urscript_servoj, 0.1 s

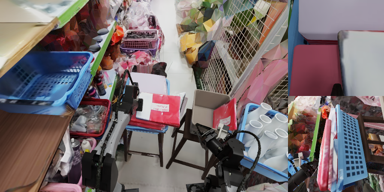R joints -19 21 19 -11 -41 70, 241 -195 939, 91 38 -16, -7 -26 -96, 71. L joints -17 92 83 -37 -3 -3, 432 109 948, 69 -16 -71, -22 -98 0, 0. Camera -78 78 1603, 65 -2 -76, -7 -100 -3
servoj([-0.3309, 0.3675, 0.3374, -0.1870, -0.7143, 1.2176]) # right
rq_move(60) # right
servoj([-0.2928, 1.5984, 1.4480, -0.6397, -0.0456, -0.0486]) # left
rq_move(255) # left

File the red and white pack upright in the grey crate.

servoj([0.1600, 0.3379, 0.1900, 0.1762, -0.2297, 1.5830]) # right
rq_move(54) # right
